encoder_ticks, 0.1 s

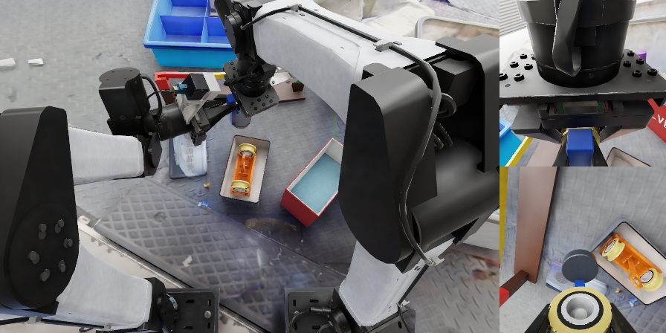R joints 24 112 90 -53 0 86, 394 8 198, 23 11 -97, -86 -44 -25, 45. L joints 4 101 35 41 65 37, 369 42 231, 45 -87 -18, -88 -40 -26, 16. Camera 56 4 659, 39 0 -92, -1 -100 0
2317,3328,3068,1448,2048,3032,45,2099,3196,2452,2512,2792,2472,16

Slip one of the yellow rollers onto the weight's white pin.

2330,3327,3067,1448,2049,3037,31,2099,3196,2452,2512,2792,2472,0
